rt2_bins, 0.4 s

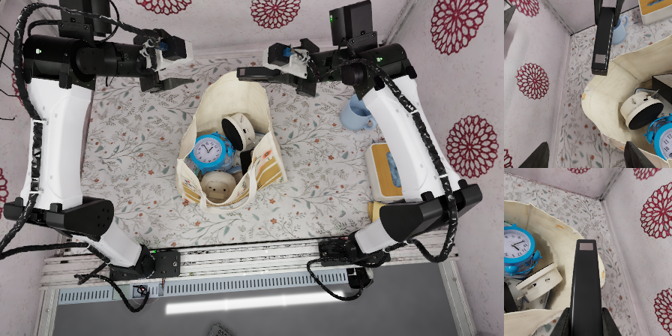R 383 -86 354, 36 76 -54, 90 -14 40, 23. L 390 104 390, 35 -74 -57, -87 -4 -49, 61. Camera -9 -17 845, 33 -1 -94, -7 -100 -1

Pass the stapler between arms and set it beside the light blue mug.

0 137 94 106 143 140 76 255 137 147 128 127 128 141 86
